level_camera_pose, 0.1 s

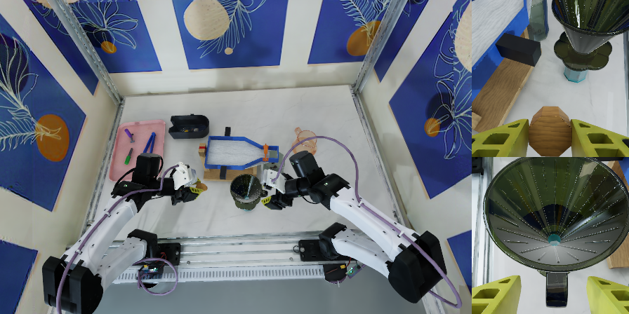R 56 798 336, -76 64 12, 16 0 99, 47. L -164 779 358, 81 54 23, 27 0 -96, 28. Camera 935, -4 86 52, 100 5 0
R514700334424564512516500599047 L459695340581554523527500404028

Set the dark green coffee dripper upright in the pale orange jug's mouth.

R514700334424564512516500599042 L459695340581554523527500404016
